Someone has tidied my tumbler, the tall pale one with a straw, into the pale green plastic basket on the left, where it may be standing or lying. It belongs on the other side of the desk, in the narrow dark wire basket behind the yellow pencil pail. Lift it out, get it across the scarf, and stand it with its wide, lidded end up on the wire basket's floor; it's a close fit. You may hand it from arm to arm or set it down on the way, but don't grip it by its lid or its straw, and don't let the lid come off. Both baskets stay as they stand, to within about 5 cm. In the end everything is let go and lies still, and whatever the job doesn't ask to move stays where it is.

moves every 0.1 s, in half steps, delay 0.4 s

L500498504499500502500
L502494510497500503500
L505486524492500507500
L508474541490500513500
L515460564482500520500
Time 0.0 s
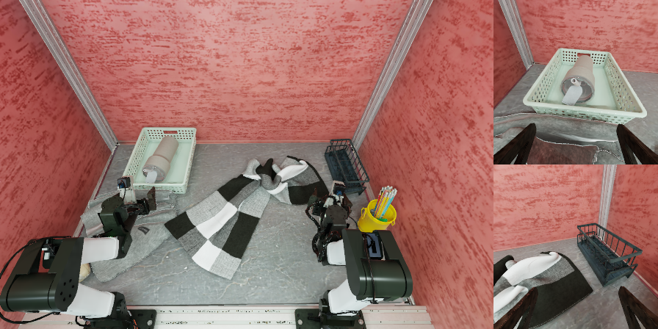C549 R572687381524514596597504475095 L403690385497527596600498503095

L518460578474500528500
L519478590462498536500
L516502592451496542500
L514530587443496545500
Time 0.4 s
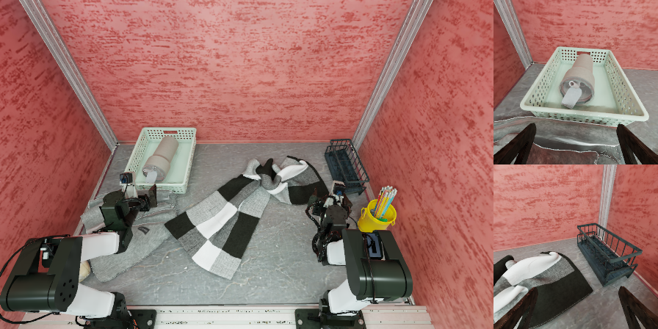C549 R572687381524514596597504475095 L404688389497531595600501503095

L511542579442496546500
L508552571444496547500
L508556565445496545500
L506560560447496544500
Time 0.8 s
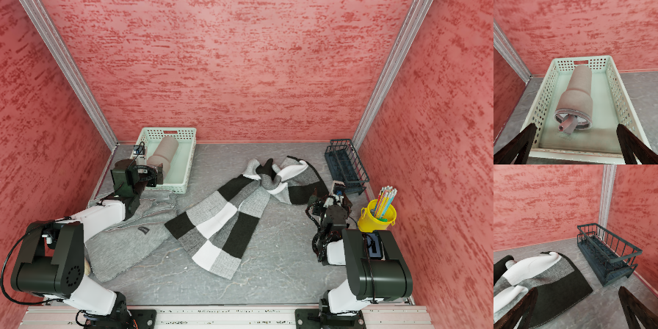C549 R572687381524514596597504475095 L409679407493540591599516501095

L504558554453496542500
L501556542456498540500
L500554535460498537500
L497544523467498529500
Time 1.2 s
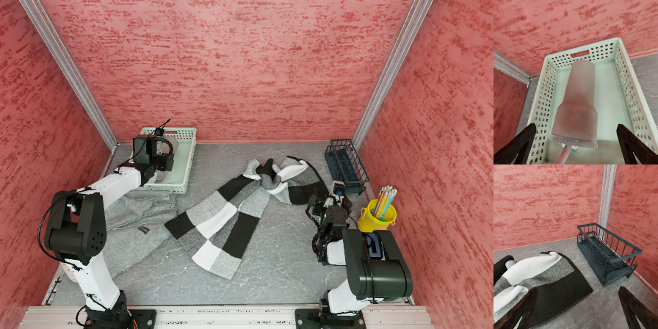C549 R572687381524514596597504475095 L413683423483558580594535495095

L496536514472498525500
L495526502478498519500
L496518500485498515500
L495512496489498510500
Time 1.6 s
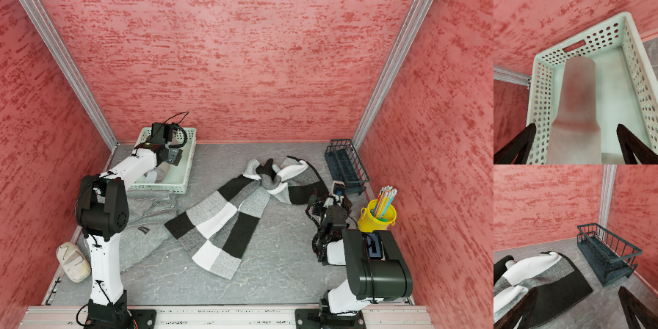C549 R572687381524514596597504475095 L415690434472568568587548487095

L497508497492498507500
L499506497495498506500
L498506499498498505500
L500506500
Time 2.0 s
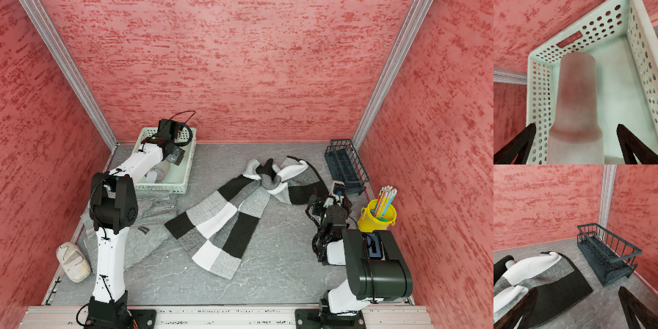C549 R572687381524514596597504475095 L415694436467571562583553482095

L499504502
L499506502
L500506500
L500506500
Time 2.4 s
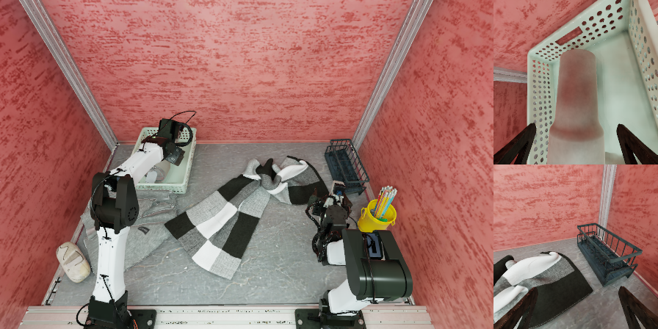C549 R572687381524514596597504475095 L415694435466572561582554482095

L500506500
L500506500
L500506500
L500506500
L499506502
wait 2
L501494503
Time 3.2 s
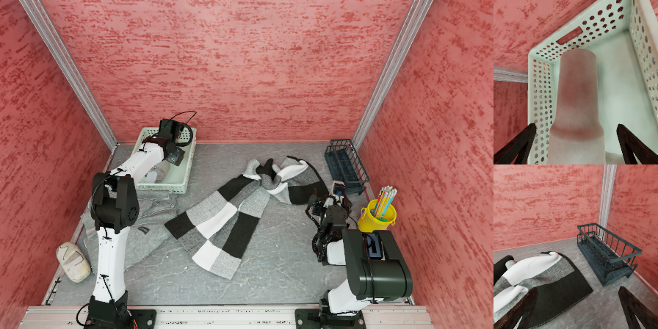C549 R572687381524514596597504475095 L415694435465571561582555482095

L501492503
L501494503
hold
hold
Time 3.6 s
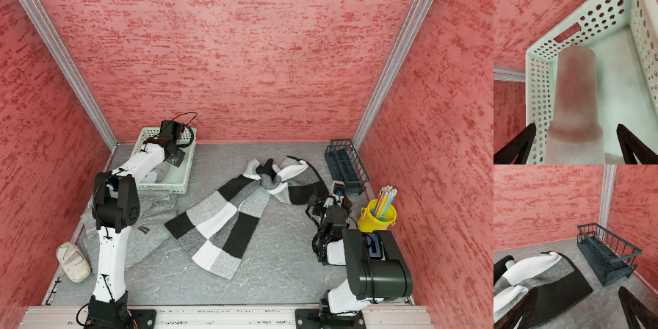C549 R572687381524514596597504475095 L415695435464572560581555482095

hold
L498506504498500499500
L494512508497498501500
L486528518493496501500
L479542523490494502500
L473550525488494501500
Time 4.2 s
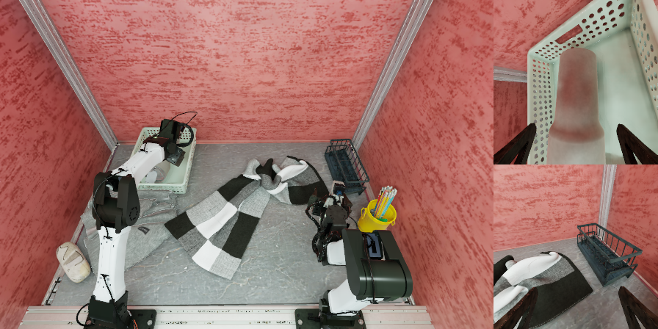C549 R572687381524514596597504475095 L415694435464571560581556482095

L467552520487492501500
L463542514488492501500
L464532512489492500500
L471526507491494500500
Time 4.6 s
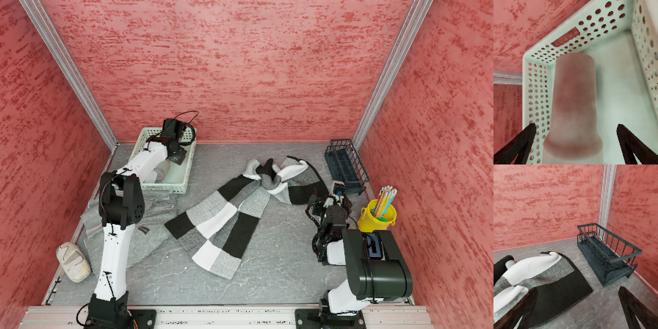C549 R572687381524514596597504475095 L415698439464572559581556481095

L476522505494494499500
L478522501494496499500
L478522501496496500500
L479518504
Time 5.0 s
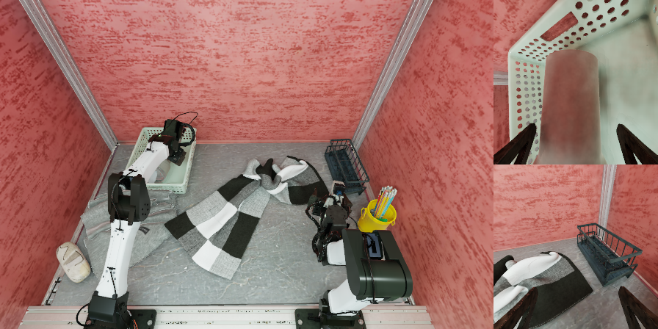C549 R572687381524514596597504475095 L412705443462575555581556481095

L479514504
L483508503
L484504502
L485502500
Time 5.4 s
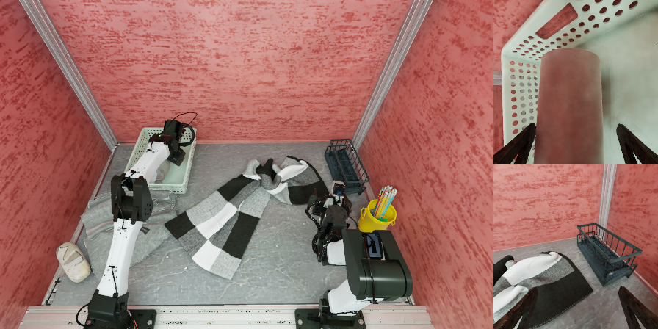C549 R572687381524514596597504475095 L411708444461575553581555481095

L487502499
L486504498
L486504498
L486504498
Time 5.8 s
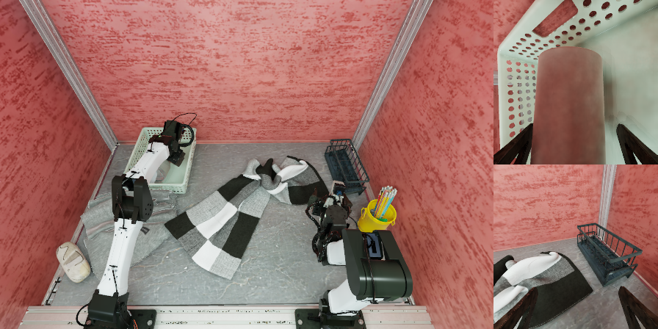C549 R572687381524514596597504475095 L410709445461575553581556481095

L486504498
L486504498
L486504498
L487504499
L492504499
L498504499
L501504498
L503504499
L503504499
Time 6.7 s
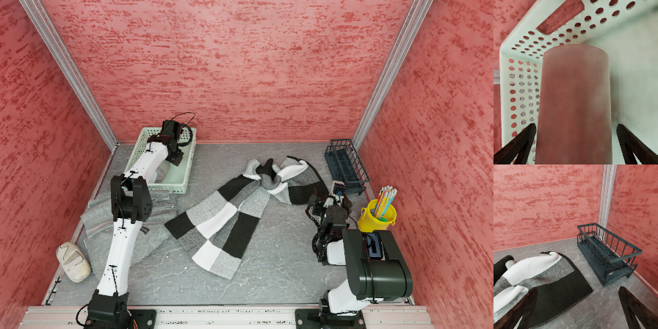C549 R572687381524514596597504475095 L408708445460575552581556482095

L501504498
L503504499
L503504499
L503504499
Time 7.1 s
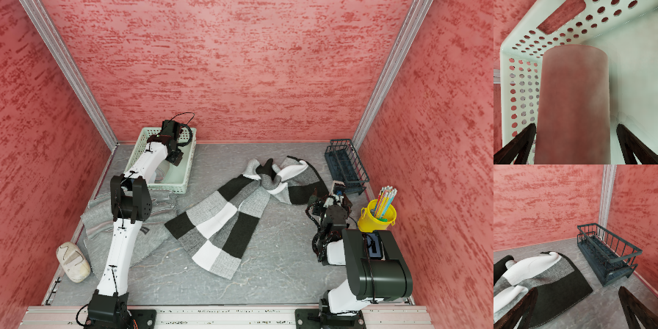C549 R572687381524514596597504475095 L408708445460575552581556482095

L503504499
L501504498
L503504499
L503504499
L503504499
L503504499
L503504499
L501504498497500501500
L499504497497500503500
L497506497497498507500
L493504497497496512500
L491504496497496516500
L492506494496496518500
L495508491495496515500
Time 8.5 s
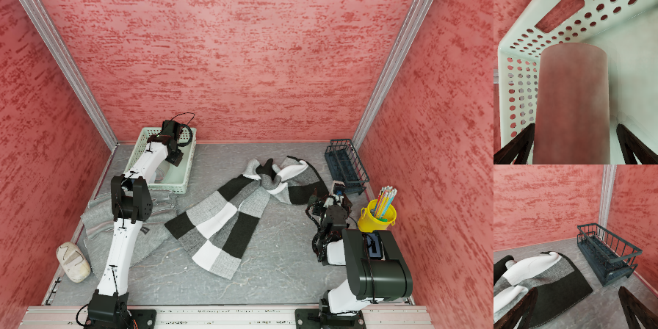C549 R572687381524514596597504475095 L408709445460576551581556481095

L494510493494498513500
L497512492496498509500
L499512493495500506500
L503512493
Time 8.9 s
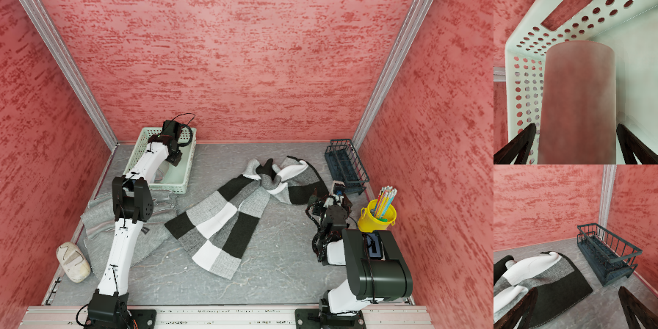C549 R572687381524514596597504475095 L406708445454573551578560483095

L503512493
L505512494
L505512494
L503512493
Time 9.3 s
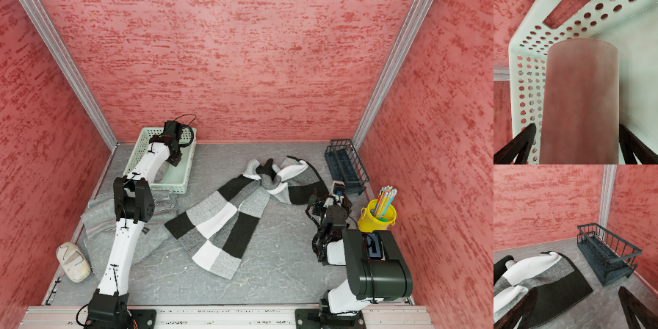C549 R572687381524514596597504475095 L406708445452572550576563483095

L502512495
L502512495
L505512494
L505512494
L505512494
L502512495
L502512495
L501512494
L502512495
L502512495
L502512495
L502512495
L502512495
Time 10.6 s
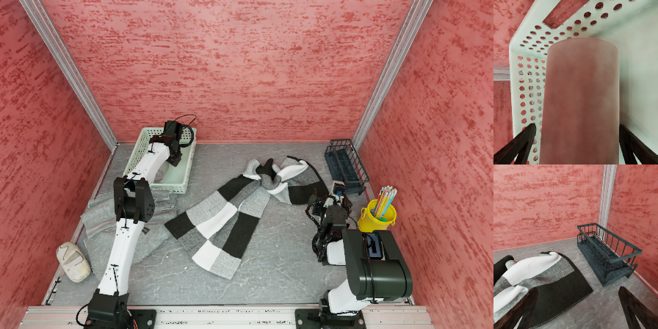C549 R572687381524514596597504475095 L405708445451572550576563483095

L502512495
L502512495
L502512495
L502512495
L501512494
L501512494
L501512494
L501512494497500501471
L501512494497500501471
L500508496497498501484
L502506496496500498486
L502506496497500497486
L502506496497500497486
L502506496
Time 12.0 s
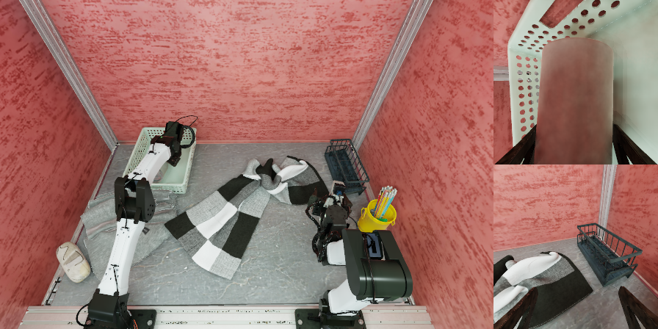C549 R572687381524514596597504475095 L406709444450571550575564483081

L502506496
L502506496
L502506496
L502506496
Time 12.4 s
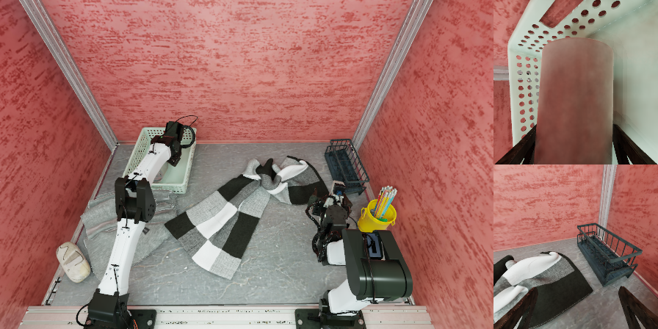C549 R572687381524514596597504475095 L406709445450571549575564483081

L502506496
L502506496
L502506496
L502506496
L502506496
L502506496
L502506496
L502506496
L502506496
L502506496
L502506496
L502506496
L502506496
L502506496
L502506496
L502506496
L502506496
L502506496
L502506496
L502506496
L499482506506498501490
L494460517516496503490
L490436526526494505490
L487412534534492507490
L486400536539490506490
L486388537541490505490
L487364538547490503490
L489340539550492501490
L490304537559492500490
L492266538567492497490
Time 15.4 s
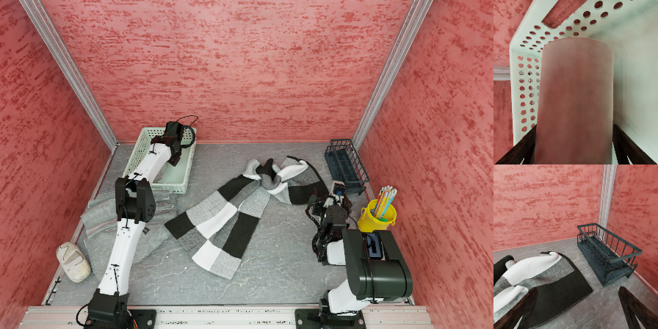C549 R572687381524514596597504475095 L406709445449570550574565484081

L492228533574492496490
L493196536582492493490
L495200526580494492490
L497218516575496490490
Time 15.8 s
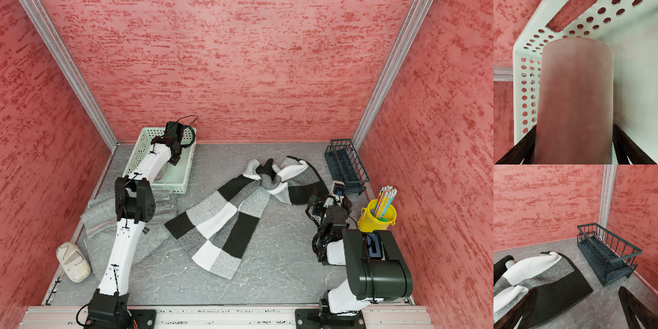C549 R572687381524514596597504475095 L406708446449569552574566486081

L499256508564498489490
L501288503557500490490
L504324502548502491490
L504342502542502490490
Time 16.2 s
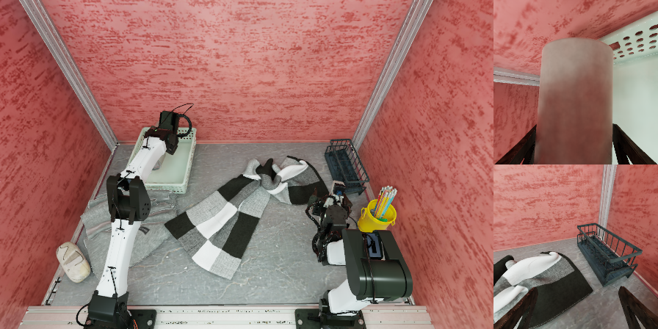C549 R572687381524514596597504475095 L406686448451560563576565497081

L502346505543502493490
L499342506544500494490
L497340507546498494490
L494336508546496494490
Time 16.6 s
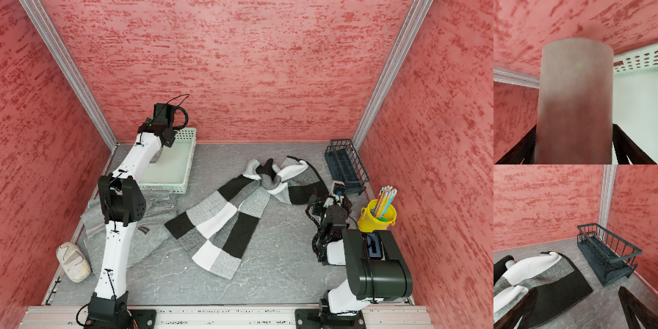C549 R572687381524514596597504475095 L407679447454559566578563499081

L493332510548496495490
L493328510548496495490
L493328510548496495490
L493328510548494495490
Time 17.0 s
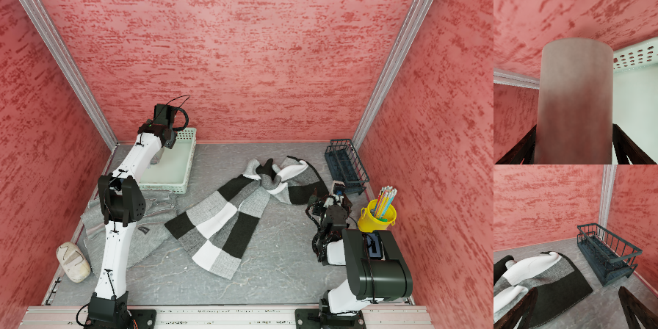C549 R572687381524514596597504475095 L408680447456561566579562496081

L493328510550494496490
L493328510550494496490
L492328512550494496490
L492328512550494496490
L492328512550494496490
L492328512550494496490
L492328512550494496490
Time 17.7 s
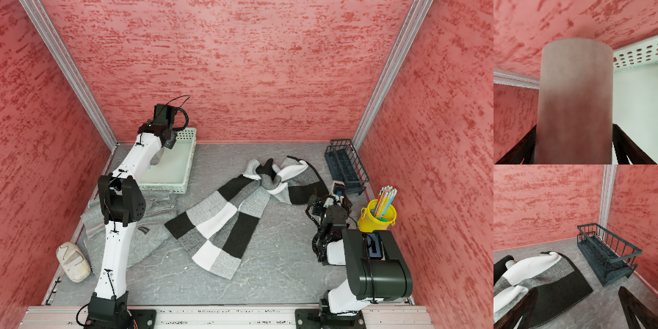C549 R572687381524514596597504475095 L408680446456562565579561495081

L492332512550494496490
L492342512547496497490
L493366510540496498490
L494404508531496499490
L496434509522496499490
L497446507518498499490
L497446507518498499490
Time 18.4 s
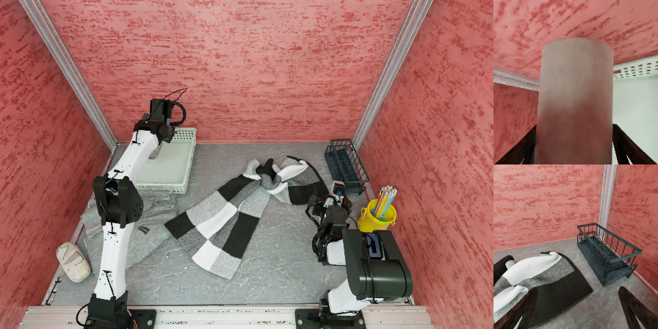C549 R572687381524514596597504475095 L408669447456555571580561502081

L497450507518498499490
L497454507518498499490
L497454507518498499490
R498498499 L498480504510498498490
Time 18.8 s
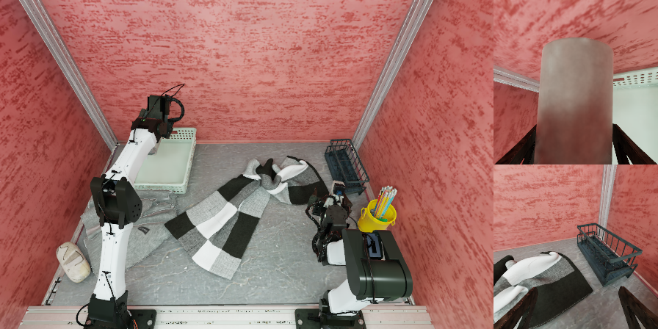C549 R572687381524514596597504475095 L407665447456552573580560505081

R496496500500498500500 L500508500502498495490
R489490500502494501500 L512508499505500485490
R487486501503490499500 L526506496505502474490
R477476498504484500500 L547500493509506456490
R470470500505480498500 L564488489513508442490
R459466499505474498500 L583480480510510428490
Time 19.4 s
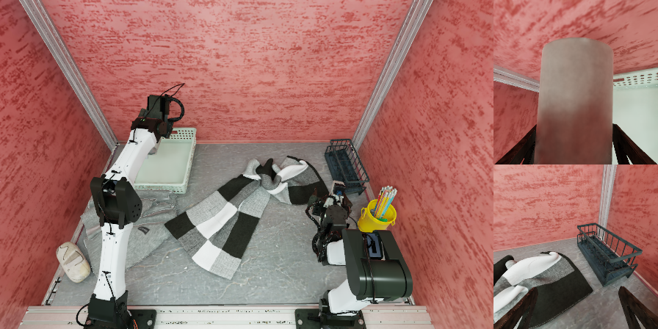C549 R572687381524514596597504475095 L407665447456553573580559505081

R452464498505470498500 L595468473511510417490
R444462499506464496500 L605460466507506411490
R435458499506460496500 L610462459502506407490
R425452501509456495500 L616468451493504407490
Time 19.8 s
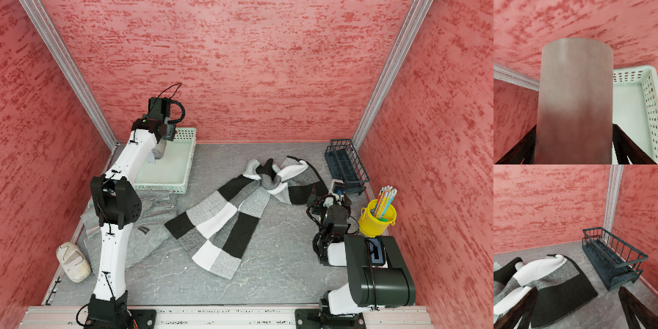C549 R569683381519511598598505481095 L412671445466561571589544505081

R419446501509452495500 L620480442485504406490
R410446501511450494500 L620486433475502408490
R406448500511448494500 L618490428468502409490
R402452498511448494500 L616488422463500411490
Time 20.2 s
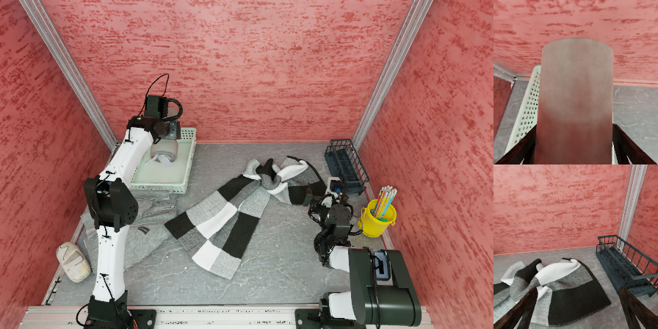C549 R562677381503507600600506496095 L422670440490570570600507507081

R401452497511448494500 L612486416459498411490
R397452496513448495500 L611482409451496414490
R396454493513448495500 L609478404446496415490
R396460493513448495500 L608472401443496417490
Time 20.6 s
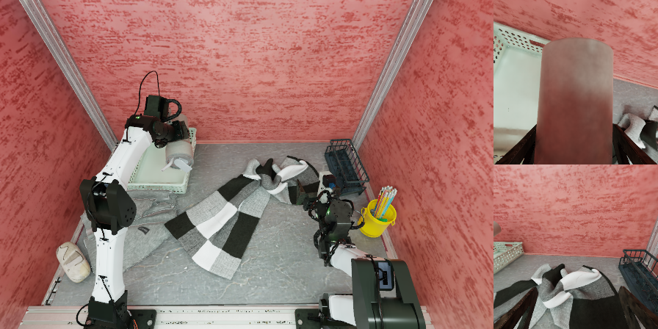C549 R551670381481501598598505519095 L435671432516578561594470513081

R395466495513450495500 L604468395437496419490
R395470495513450495500 L599460391434496422490
R396470493515452496500 L596456387429496422490
R396470493517454497500 L591450385424496425490
